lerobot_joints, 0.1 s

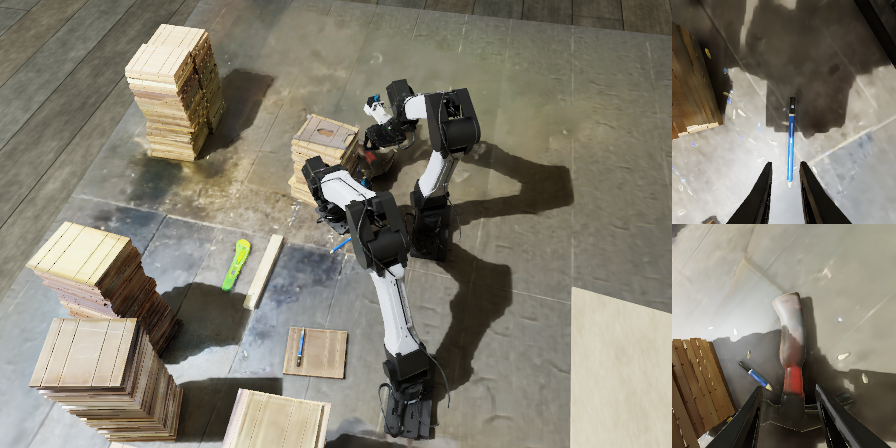R joints -63 78 38 -24 -20 -9, 184 -465 69, 50 -21 -84, -70 -67 -25, 54. L joints -55 122 95 -55 19 70, 210 -158 62, -19 -29 -94, -81 59 -2, 27. Camera 55 705 1193, 13 -60 -79, -98 -20 0
{"right_j1.pos": -63.2, "right_j2.pos": 77.6, "right_j3.pos": 37.7, "right_j4.pos": -24.1, "right_j5.pos": -20.4, "right_j6.pos": -8.9, "right_grip.pos": 57, "left_j1.pos": -54.5, "left_j2.pos": 122.4, "left_j3.pos": 95.2, "left_j4.pos": -55.2, "left_j5.pos": 18.6, "left_j6.pos": 70.3, "left_grip.pos": 29}

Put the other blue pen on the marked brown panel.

{"right_j1.pos": -63.2, "right_j2.pos": 77.6, "right_j3.pos": 37.7, "right_j4.pos": -24.1, "right_j5.pos": -20.4, "right_j6.pos": -8.9, "right_grip.pos": 57, "left_j1.pos": -54.8, "left_j2.pos": 122.6, "left_j3.pos": 94.7, "left_j4.pos": -54.9, "left_j5.pos": 18.7, "left_j6.pos": 70.4, "left_grip.pos": 30}
